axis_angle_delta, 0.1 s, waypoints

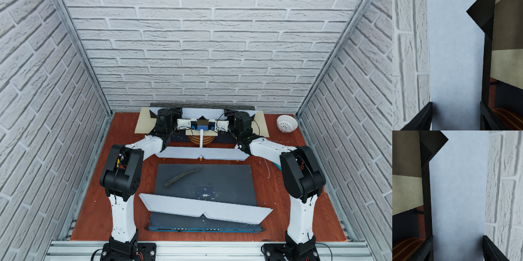R 555 -87 177, 92 26 -30, 31 -1 95, 59. L 563 134 176, 90 -33 -30, -32 1 -95, 59. Camera -118 64 890, 63 -1 -78, 0 -100 1

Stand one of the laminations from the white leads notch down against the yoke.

right position: 1.5 0.3 -2.4; rotation: -0.01 -0.97 0.25 3.8; gripper: 4.2
left position: 1.5 0.0 -2.0; rotation: 0.01 -0.97 -0.25 3.9; gripper: 4.2
